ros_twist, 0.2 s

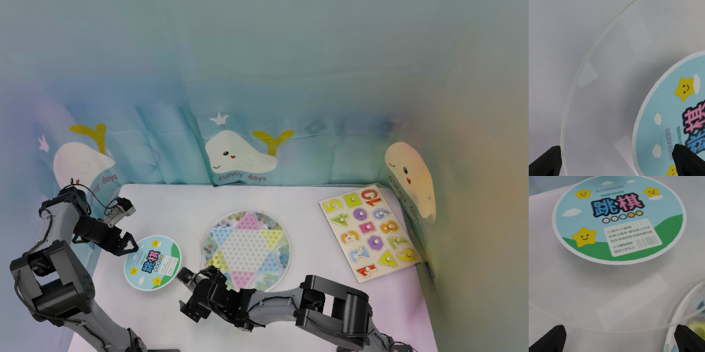R 185 184 50, 44 69 -57, 85 -53 1, 92. L 316 400 78, 8 -35 -93, -49 -83 27, 92. Camera -81 -38 984, 57 1 -82, -1 -100 -2

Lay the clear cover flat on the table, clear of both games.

right_twist: {linear: {x: -0.009, y: 0.091, z: -0.061}, angular: {x: -0.03, y: 0.03, z: 0.05}}
right_gripper: {position: 0.092}
left_twist: {linear: {x: -0.015, y: 0.098, z: -0.059}, angular: {x: -0.08, y: 0.07, z: 0.07}}
left_gripper: {position: 0.092}
